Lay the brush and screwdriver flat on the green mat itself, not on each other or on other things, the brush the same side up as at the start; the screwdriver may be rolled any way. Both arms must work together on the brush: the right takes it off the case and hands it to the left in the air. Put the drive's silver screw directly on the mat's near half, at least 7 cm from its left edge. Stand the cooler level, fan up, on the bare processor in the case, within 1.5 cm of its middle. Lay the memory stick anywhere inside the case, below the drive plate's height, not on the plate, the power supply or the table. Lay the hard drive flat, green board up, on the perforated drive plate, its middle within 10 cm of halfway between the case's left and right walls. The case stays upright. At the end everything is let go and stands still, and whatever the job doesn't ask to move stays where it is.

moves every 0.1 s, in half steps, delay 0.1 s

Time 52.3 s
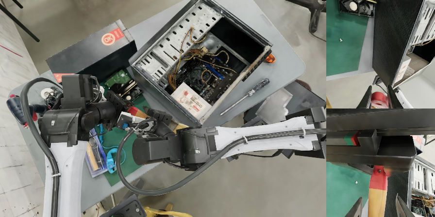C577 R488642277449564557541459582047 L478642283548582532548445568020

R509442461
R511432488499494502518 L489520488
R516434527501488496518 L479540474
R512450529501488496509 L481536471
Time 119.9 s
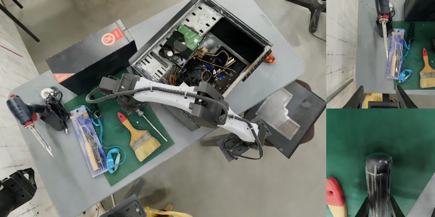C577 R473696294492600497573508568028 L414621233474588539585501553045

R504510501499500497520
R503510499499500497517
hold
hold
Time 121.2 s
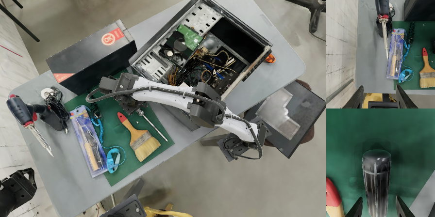C577 R474694294496600496573506568047 L414621233474588539585501553045

R473388487508500524500
R468370476508500532500
R474336478510502540500
R480348480510502535500
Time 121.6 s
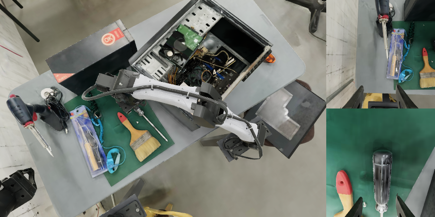C577 R471685294489599498573509568047 L414621233474588539585501553045

R486336481511502538500
R496386485506502528500
R498422484502502518500
R501448484502502511500
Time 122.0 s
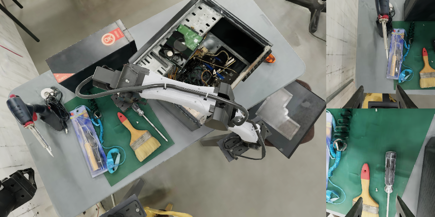C577 R469670294476597502571516569047 L414621233474588539585501553045

R503456485502502508500
R503456485502500508500
R501456484501500510500
R503456485501500510500
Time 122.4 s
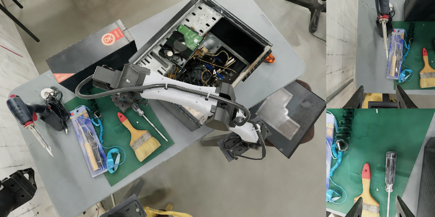C577 R469670293476597501571516568047 L414621233474588539585501553045

R499460490502500508500
R498476496501500506500
R497494501
hold
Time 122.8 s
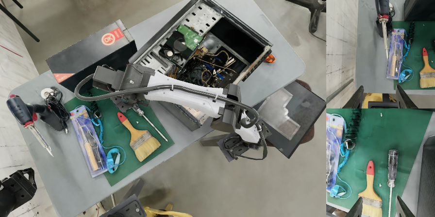C577 R470665292473596502571518568047 L414621233474588539585501553045

hold
hold
hold
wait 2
R500506500
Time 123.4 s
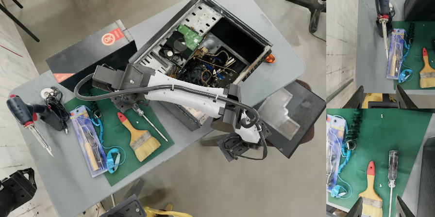C577 R469664292472596503570519569047 L414621233474588539585501553045

R500508500
R500508500
R500508500
R500508500
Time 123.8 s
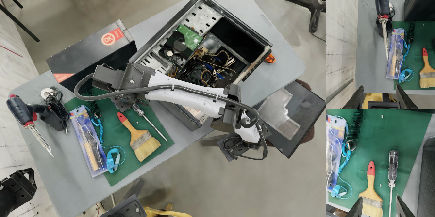C577 R469664292472596503570519569047 L414621233474588539585501553045

R500508500
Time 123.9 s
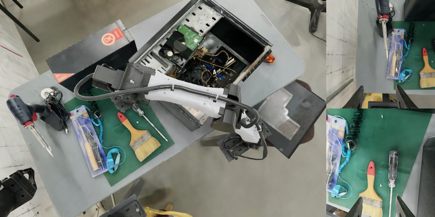C577 R469664292472596503570519569047 L414621233474588539585501553045

done
